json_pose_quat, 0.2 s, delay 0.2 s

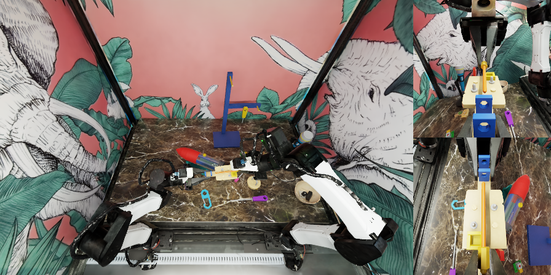R 197 -73 305, 15 65 -75, 96 10 28, 11. L 197 51 266, 6 -98 17, -95 -10 -28, 20. Camera -106 52 886, 62 0 -78, 0 -100 0
{"right": {"position": [0.197, -0.073, 0.305], "rotation": [0.158, -0.590, -0.725, -0.319], "gripper": 0.011}, "left": {"position": [0.197, 0.051, 0.266], "rotation": [0.438, 0.399, -0.506, 0.627], "gripper": 0.020}}

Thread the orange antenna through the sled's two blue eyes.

{"right": {"position": [0.199, -0.064, 0.303], "rotation": [0.160, -0.589, -0.724, -0.322], "gripper": 0.000}, "left": {"rotation": [0.438, 0.400, -0.506, 0.626], "gripper": 0.000}}
